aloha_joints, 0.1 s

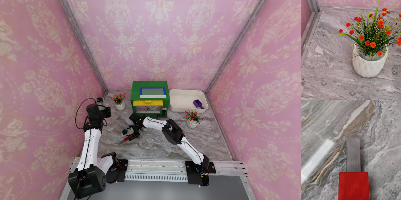R joints 58 146 117 -37 -43 -58, 199 227 15, -43 59 -68, 82 57 -2, 50. L joints 17 58 49 -22 8 5, 333 385 238, 84 11 -52, 14 -99 0, 50. Camera -100 40 889, 63 2 -78, 2 -100 0
[0.300, 1.016, 0.853, -0.379, 0.135, 0.083, 0.54, 1.013, 2.552, 2.038, -0.654, -0.742, -1.013, 0.54]

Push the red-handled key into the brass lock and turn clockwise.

[0.300, 1.016, 0.853, -0.379, 0.135, 0.083, 0.54, 1.013, 2.552, 2.038, -0.654, -0.742, -1.013, 0.50]
